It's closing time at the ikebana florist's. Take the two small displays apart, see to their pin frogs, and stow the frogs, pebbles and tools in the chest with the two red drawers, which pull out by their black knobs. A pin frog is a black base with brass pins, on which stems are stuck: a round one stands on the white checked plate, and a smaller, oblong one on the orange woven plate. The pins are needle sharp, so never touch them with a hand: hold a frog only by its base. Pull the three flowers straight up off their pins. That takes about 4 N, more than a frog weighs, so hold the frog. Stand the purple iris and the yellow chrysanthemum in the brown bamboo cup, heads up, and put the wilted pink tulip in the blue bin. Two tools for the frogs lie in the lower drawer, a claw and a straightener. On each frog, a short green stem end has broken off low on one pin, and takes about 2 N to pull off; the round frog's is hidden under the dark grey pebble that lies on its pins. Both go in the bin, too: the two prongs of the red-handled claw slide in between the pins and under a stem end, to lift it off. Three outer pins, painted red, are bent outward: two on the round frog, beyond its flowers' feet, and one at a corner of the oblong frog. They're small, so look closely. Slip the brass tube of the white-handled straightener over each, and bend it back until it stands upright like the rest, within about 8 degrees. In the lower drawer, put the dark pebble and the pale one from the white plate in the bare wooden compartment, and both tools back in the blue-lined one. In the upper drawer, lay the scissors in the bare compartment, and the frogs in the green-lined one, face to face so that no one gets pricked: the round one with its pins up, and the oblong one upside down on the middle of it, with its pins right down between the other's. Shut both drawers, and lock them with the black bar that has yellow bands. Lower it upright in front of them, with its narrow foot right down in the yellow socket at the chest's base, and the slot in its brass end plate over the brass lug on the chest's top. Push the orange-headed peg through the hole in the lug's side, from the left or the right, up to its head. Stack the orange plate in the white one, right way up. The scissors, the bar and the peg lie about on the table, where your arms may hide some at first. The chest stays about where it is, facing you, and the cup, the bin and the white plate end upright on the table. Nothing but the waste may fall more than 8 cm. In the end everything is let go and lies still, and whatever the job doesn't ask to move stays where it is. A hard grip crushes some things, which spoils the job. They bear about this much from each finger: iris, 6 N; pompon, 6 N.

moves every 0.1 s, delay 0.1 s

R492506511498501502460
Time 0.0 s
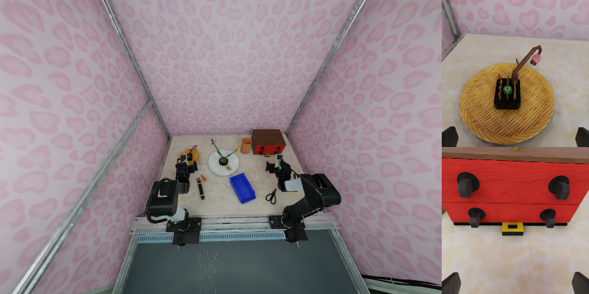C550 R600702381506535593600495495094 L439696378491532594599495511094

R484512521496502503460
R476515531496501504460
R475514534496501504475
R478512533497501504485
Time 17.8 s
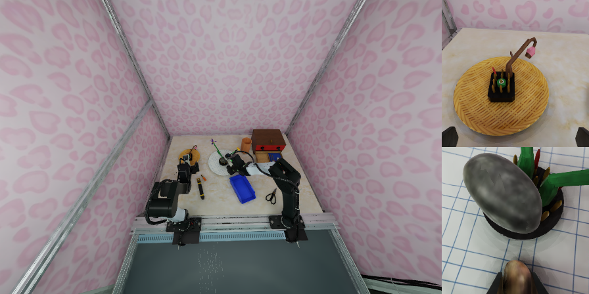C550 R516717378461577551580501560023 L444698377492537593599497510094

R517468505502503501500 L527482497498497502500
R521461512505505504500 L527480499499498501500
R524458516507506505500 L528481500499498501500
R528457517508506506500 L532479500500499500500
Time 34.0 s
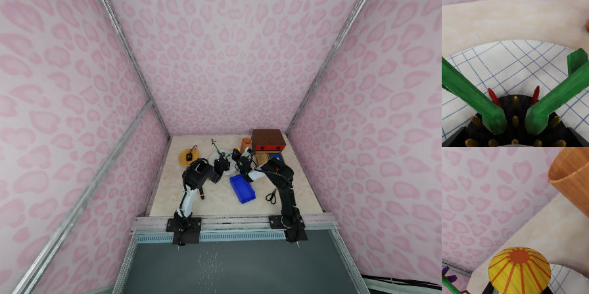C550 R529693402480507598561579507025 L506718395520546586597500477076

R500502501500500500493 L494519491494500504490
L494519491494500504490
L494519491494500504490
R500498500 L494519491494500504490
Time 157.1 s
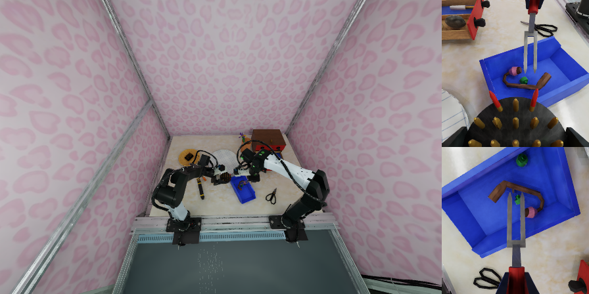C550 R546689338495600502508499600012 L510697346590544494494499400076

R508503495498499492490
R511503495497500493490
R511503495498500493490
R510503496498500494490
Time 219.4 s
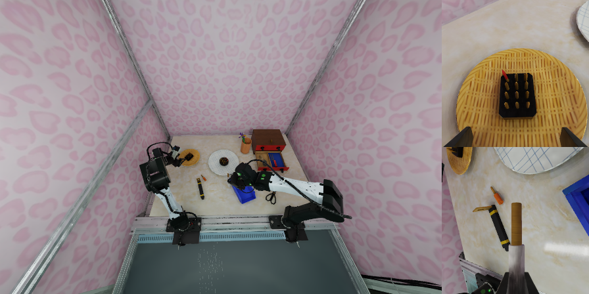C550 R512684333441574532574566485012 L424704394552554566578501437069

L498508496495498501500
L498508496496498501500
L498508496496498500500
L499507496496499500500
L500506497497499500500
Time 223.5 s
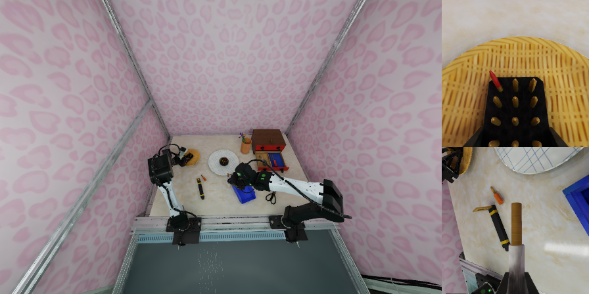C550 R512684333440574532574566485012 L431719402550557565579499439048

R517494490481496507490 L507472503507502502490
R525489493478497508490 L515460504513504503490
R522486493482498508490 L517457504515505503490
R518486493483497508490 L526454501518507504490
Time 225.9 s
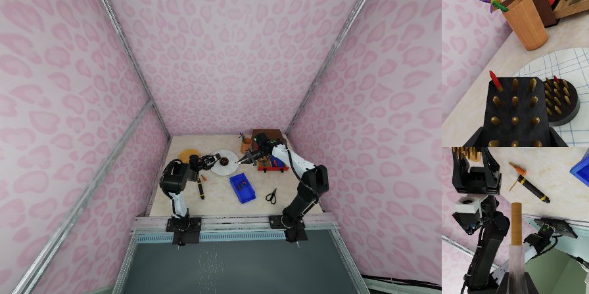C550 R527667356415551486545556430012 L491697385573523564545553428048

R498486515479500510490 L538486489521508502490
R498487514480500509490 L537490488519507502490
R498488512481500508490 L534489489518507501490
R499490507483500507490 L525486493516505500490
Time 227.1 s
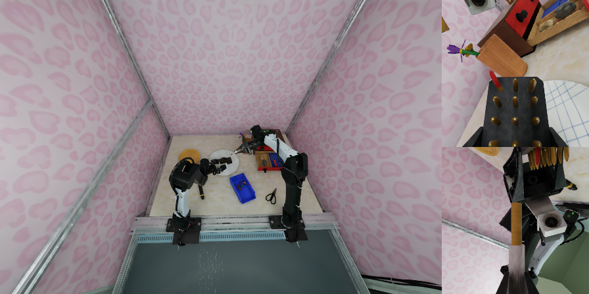C550 R523664373410538479538547421012 L509697379581516556532569435048

R499508497491500503490 L500489502505500498490
R499510497491499502490 L500492501
R499509495491499502490 L500495501
R500507494491499502490
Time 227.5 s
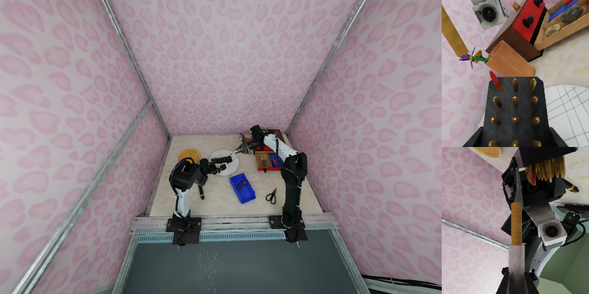C550 R522665374410538479538547420012 L509695379581511557533572438048

R501503493492499503490
R502501493492499503490
R502501493492499503490
R502501493492499503490
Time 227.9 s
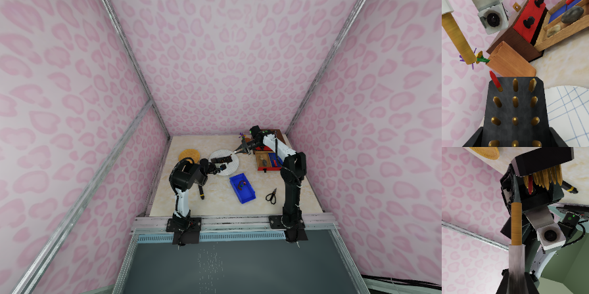C550 R522666375410537479538547420012 L509694379581511557533572439048

R501502493493499502490
R501503493494500501490
R501503495496500500490
R501502497
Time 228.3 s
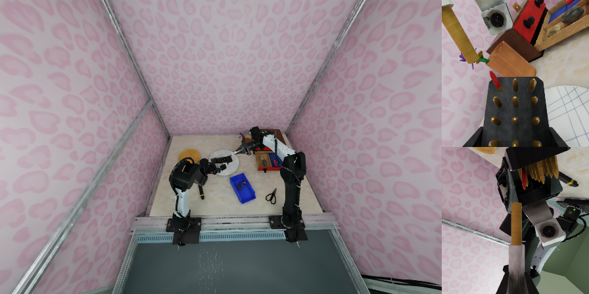C550 R522667373409534476538543418012 L509694379581511557533572439048

R501497500
R500497500
R500497501
R500497501
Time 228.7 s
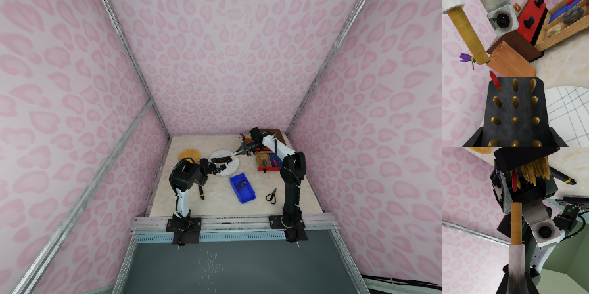C550 R522667372409534476538541417012 L509694379581511557533572439048

R500497501
R500498501
R500497501
R500497501
R500498501
R500498501
R500498501
R500498501
R500498501
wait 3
R500501502
R500503504502501500490
R501505503
R502508503
R502509500
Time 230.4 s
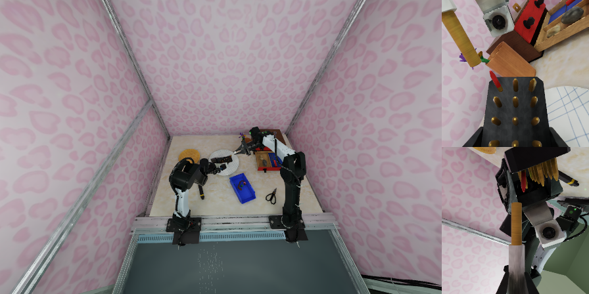C550 R522667374409534477537544418012 L509694379582511557533571438048

R502508499
R502507499
R503506499
R503506498
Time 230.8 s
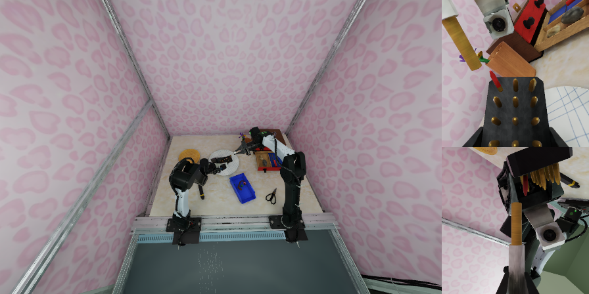C550 R521668374409534477537545418012 L509694379582511557533571438048

R503506498
R502506498
R502503499
hold
hold
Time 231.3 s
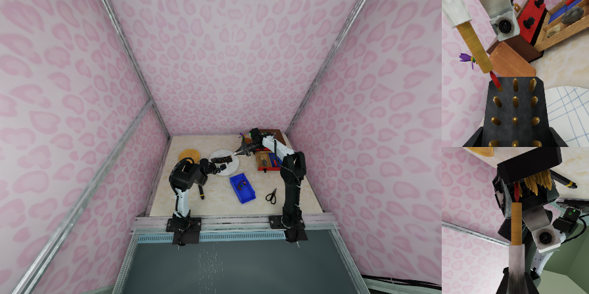C550 R522669373409534477537543418012 L509694379582511557533571438048

hold
hold
hold
hold
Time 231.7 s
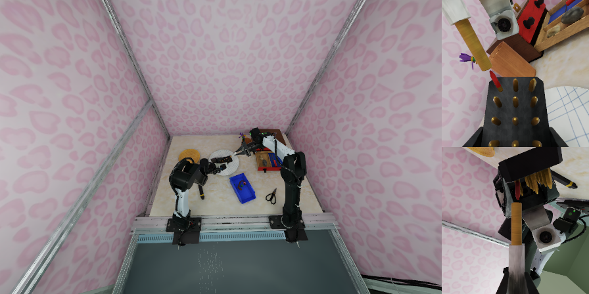C550 R522669373409534477537543418012 L509694379582511557533571438048

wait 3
R499501501
R498503501
R498505502499499501490
R497506502
R498506501
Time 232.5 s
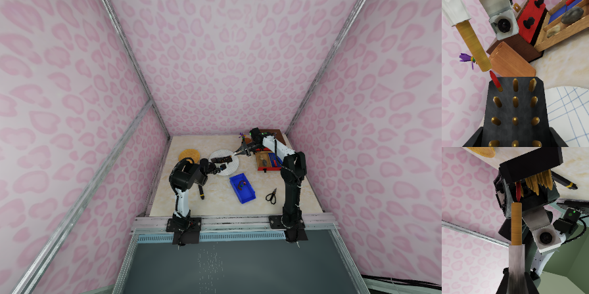C550 R522669374409534477537543418012 L509694379582511557533571438048

R498506501
R498506501
R498506501
R498506501
R498506501
R498506501
R498505501
R498502501
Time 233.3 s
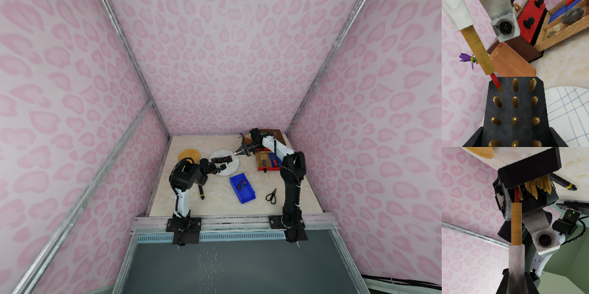C550 R522670374409534477537543418012 L509694379582511557533571438048

hold
R499498500
R499498500
R499498500
R499498500
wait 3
R499502505501501500490
R497506509502501500490
R495509513506504498490
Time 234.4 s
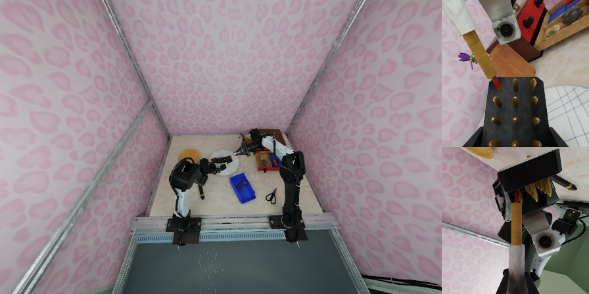C550 R522671374409534476537543417012 L509695379581511557533571438048

R494512515511506496490
R494511512517509493490
R495505508521512490490 L501500498
R496500504524514487490 L502497498
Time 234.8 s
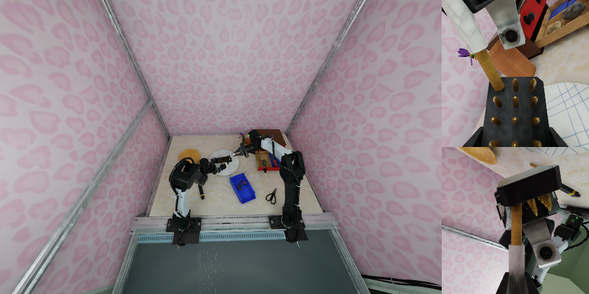C550 R520675375408535481535545418012 L509695380581513558534570438048

R495500504525515486490 L502496498
R495502504524515486490 L501497498
R495504505524516486490 L501499498
R496505506524516487490
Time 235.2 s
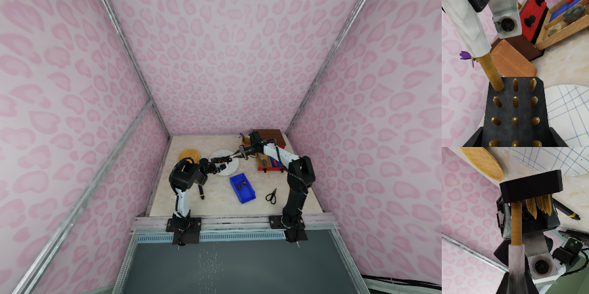C550 R518675372412547496533557424012 L509694380581512557534571438048

R496505506524517487490
R497505507524517488490
R497504508524517488490
R496506501520514489490
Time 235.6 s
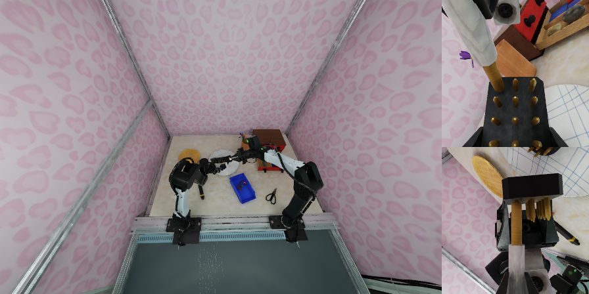C550 R516677370418555514533567433012 L509695380581512557534571438048

R494507495517511491490
R497505497513508494490
R499502499509506496490 L501498500
R500500500505504498490 L501497501
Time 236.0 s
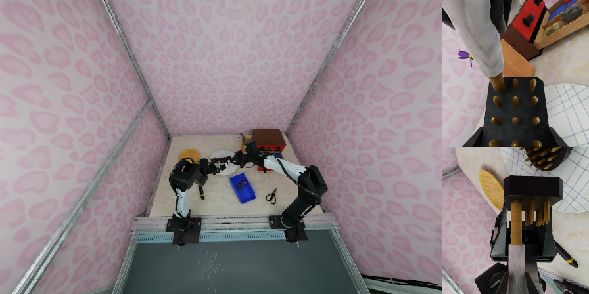C550 R514679368424559528534572440012 L509695379581512557533571438048

R501500501504503499490 L501497501
R501499500504503499490 L501497501
R502497498500501501490 L501497501
R505495495495499503490 L501498501
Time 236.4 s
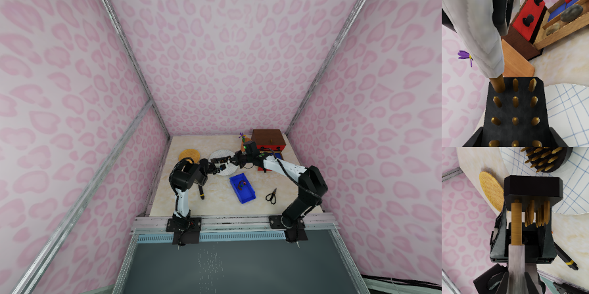C550 R514679368425559529534573441012 L509695379581512557533571438048

R504492492494498503490
R502489488494498503490
R500485485495498503490
R499481484496497503490 L498501503
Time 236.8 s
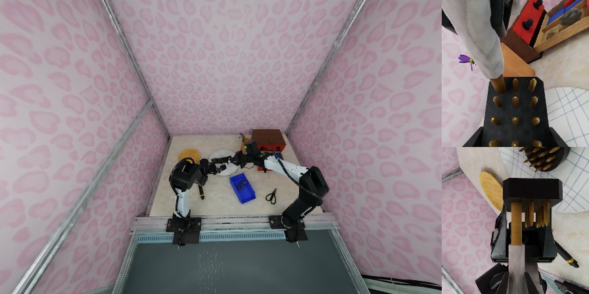C550 R515678367424559529533572439012 L510694378582511556533572438048

R498483485497497503490 L496502504498498501490
R497486488498497502490 L496504505498497501490
R497486487498497502490 L496504505497497501490
R496484485498497502490 L496504504497497501490
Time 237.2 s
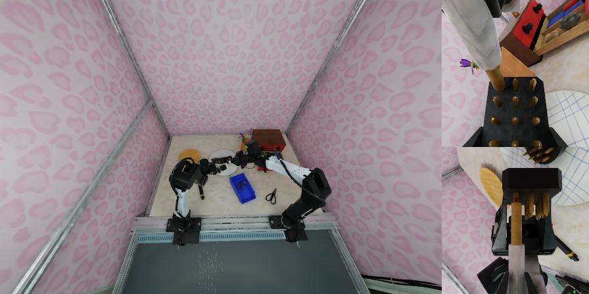C550 R515676365424558527533572438012 L510693378583509555532572439048

R496484485498498502490 L497504504497498501490
R497486488499498502490 L498503503
R498488493 L499503501
R501488499 L498506498
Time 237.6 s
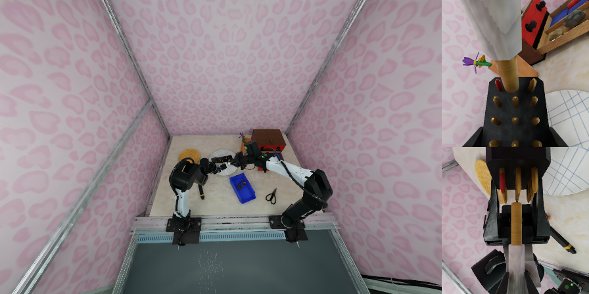C550 R514675361423559524534570437012 L510692380582509557533573440048

R501487500 L499509497497500501490
R501487501 L499508497
R501488501 L499507497
R500490502 L499506497
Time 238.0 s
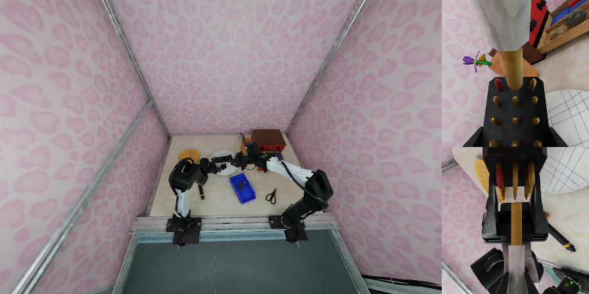C550 R514674361423559524534570437012 L510693380582510557533572439048

R500493502 L499506497
R500496503 L499506498
R500498502 L499504498
L500503499
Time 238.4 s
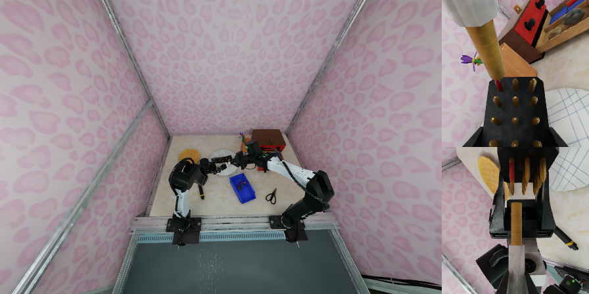C550 R514672361422558525533571438012 L510693379582511557533572439048

L500503499
L500502500
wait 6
R514503495500496496490 L492500495498502501490
R527507489500493491490 L484498490497504501490
R529508488500492490490 L483497489497505501490
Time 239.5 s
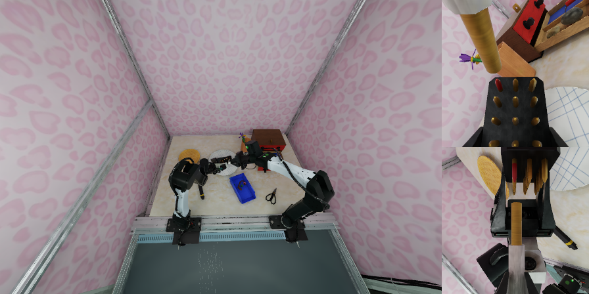C550 R515673361422559524535571438012 L508695379581512557533571437048

R535504488501492490490 L481486487499505500490
R539502488501491490490 L480477486502506500490
R545502488502491489490 L475476483502506500490
R547500488502492489490 L472475485502505500490
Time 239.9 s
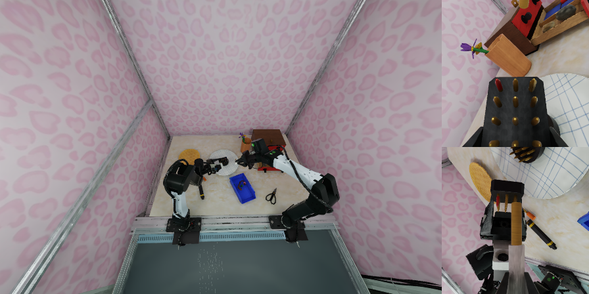C550 R527672360427564522543569442012 L500693376582514555533568434048

R546501486501491489490 L472478485501504501490
R546501485501491489490 L472479485501504501490
R547503486501491489490 L471478487502502501490
R546504486500491489490 L469478488503501501490
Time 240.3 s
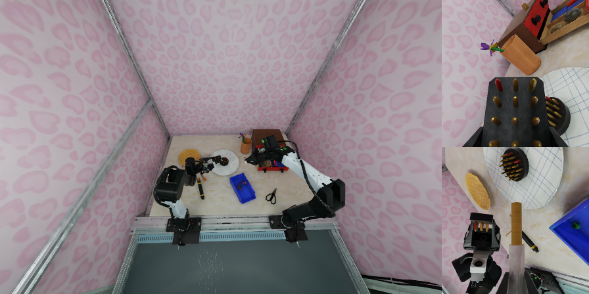C550 R542669360432569523551568447012 L489686374581513557534569436048

R546504486500491489490 L469479489503501501490
R530505486499491492490 L481486490
R530506487499491492490 L494494490500504501490
R534507489500490490490 L504500491499505501490
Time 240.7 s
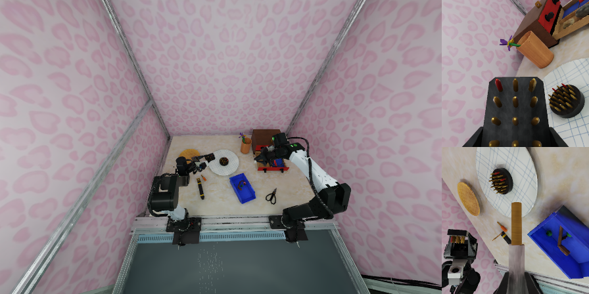C550 R555668360438574524559565452012 L478679373579510560536572441048

R543506494502491489490 L505500492499504501490
R532509494500493491490 L505498494500503501490
R531514494499492489490 L504498494
R534518495499491487490 L503498495
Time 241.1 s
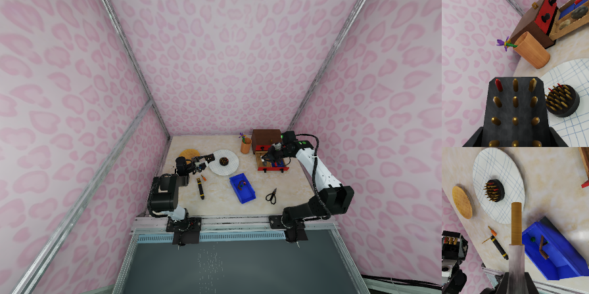C550 R566665361442577526566563460012 L478680372580511559535571439048

R543518500501491485490 L503499496
R535517499499493487490 L502500498
R534519499499492487490 L502501499
R536520500499491486490
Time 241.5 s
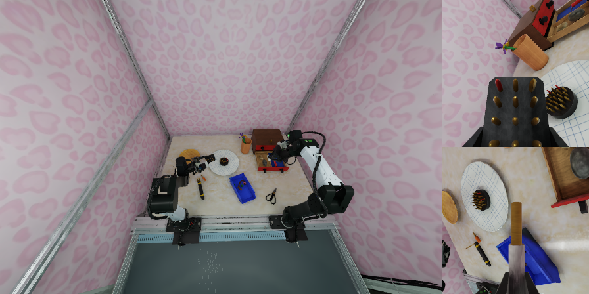C550 R577666364450581529575558467012 L479679371581512558533572439048

R544522504500492485490
R535521502499493487490
R533522502499493487490
R535523505500493485490
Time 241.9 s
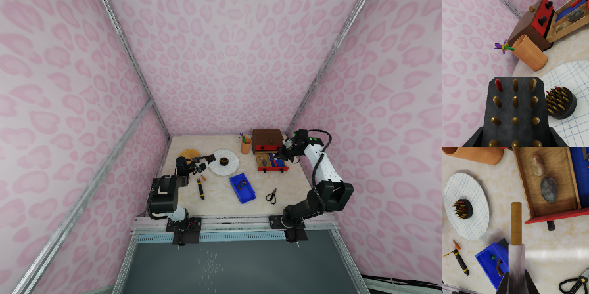C550 R588669367458585532583550474012 L479679371581512557533572439048

R540524508501494484490
R542527513503494483490
R542529515504493482490
R540530515503493482490
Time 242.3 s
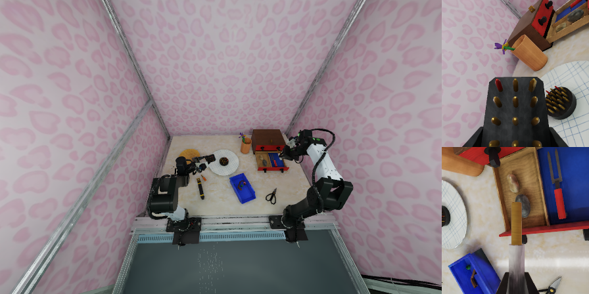C550 R600671370469588537590539481012 L479679371581512557533572439048

R538538516502494482490
R536542518502494481490
R531542516502495483490
R527544518502495483490
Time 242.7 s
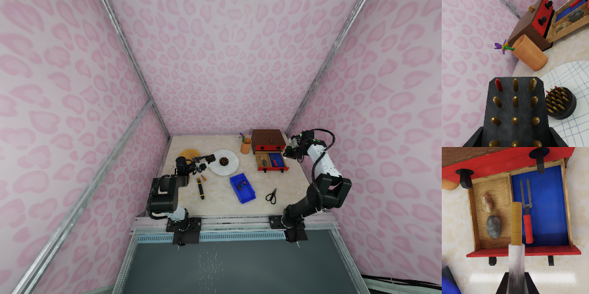C550 R610677376482589543596525488012 L479679371581512557533572439048

R524548520503495482490
R520545517502496484490
R516549516501495485490
R513550517501495485490
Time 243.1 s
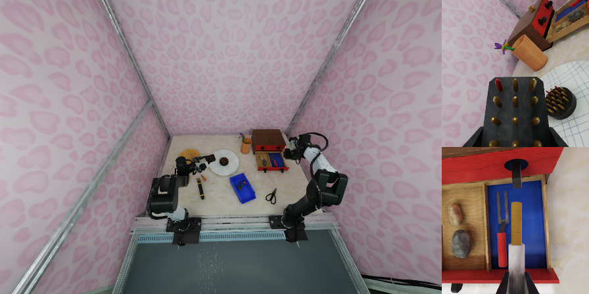C550 R616688382493588547599511494012 L479679371581512557533572439048

R509542513500496488490
R504544508498497491490
R503541505498498494490
R502537502497499496490
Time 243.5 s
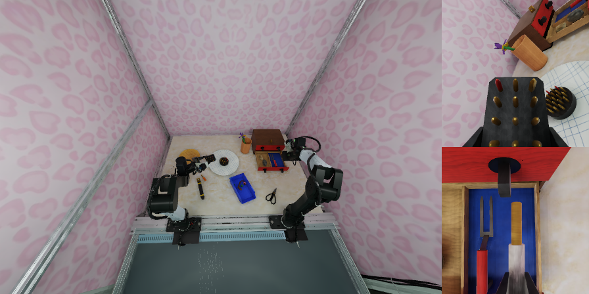C550 R619697386500587550600501498012 L479679371581512557533572439048

R500538498496499498490
R499536496495499498490
R498536495495500499490
R497535494494500499490
